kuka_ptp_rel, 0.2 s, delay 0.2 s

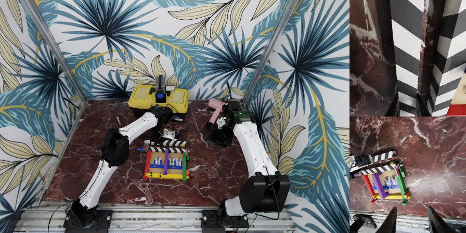R joints 1 84 81 -76 -17 20, 286 -248 205, 16 30 -94, -27 -91 -33, 40. L joints -37 145 130 -75 -1 55, 389 12 32, -1 1 -100, -100 6 1, 21. Camera -109 -63 898, 62 -1 -79, 0 -100 2

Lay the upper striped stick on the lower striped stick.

R: GRIP(40.0)
L: PTP_REL {A1 -0.03, A2 0.05, A3 0.04, A4 -0.03, A5 0.00, A6 -0.03}
L: GRIP(10.1)
